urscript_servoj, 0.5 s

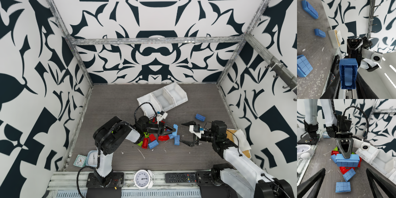R joints 6 54 17 6 -64 -37, 207 -129 172, 28 93 -23, 96 -24 16, 92. L joints -42 112 41 71 57 -80, 224 -80 159, -14 -99 -1, -16 1 99, 31. Camera -97 63 884, 61 0 -79, -1 -100 -1
servoj([0.1044, 0.9427, 0.3049, 0.1105, -1.1167, -0.6519]) # right
rq_move(1) # right
servoj([-0.7278, 1.9628, 0.7078, 1.2362, 0.9914, -1.3911]) # left
rq_move(169) # left

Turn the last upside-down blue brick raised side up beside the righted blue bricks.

servoj([0.2905, 1.0849, 0.2890, 0.3973, -0.9239, -0.4938]) # right
rq_move(0) # right
servoj([-0.7252, 1.9590, 0.7080, 1.2291, 0.9869, -1.3907]) # left
rq_move(201) # left
